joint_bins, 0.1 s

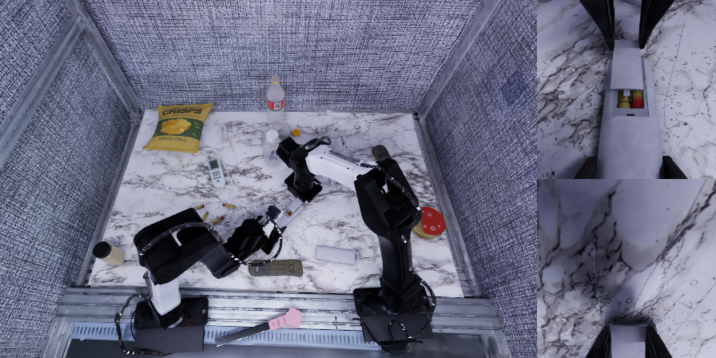R joints 33 120 88 -58 -1 80, 327 -89 37, 0 0 -100, -73 -68 0, 25. L joints -54 109 23 56 -6 -3, 242 -1 13, 59 -63 -51, -73 -68 0, 44. Camera -100 20 882, 51 0 -86, -5 -100 -3

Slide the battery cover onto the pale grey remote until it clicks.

128 128 128 128 128 128 34 128 128 128 128 128 128 56
